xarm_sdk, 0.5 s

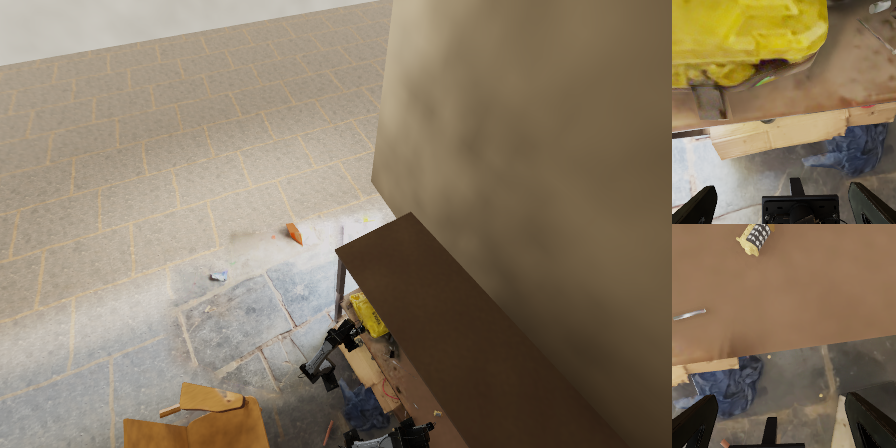R 276 -269 366, 49 -2 -87, -1 -100 2, 89. L 190 263 367, 49 -1 -87, -1 -100 0, 92. Camera -125 -211 2218, 24 55 -80, 92 -40 0
right.set_servo_cartesian([275.7, -269.0, 366.1, 178.9, -29.4, 0.0])
right.set_gripper_position(825)
left.set_servo_cartesian([190.5, 262.5, 367.1, 179.7, -29.7, -0.2])
left.set_gripper_position(850)

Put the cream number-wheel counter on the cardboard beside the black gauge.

right.set_servo_cartesian([370.0, -242.4, 363.4, 179.0, -38.8, -21.3])
right.set_gripper_position(558)
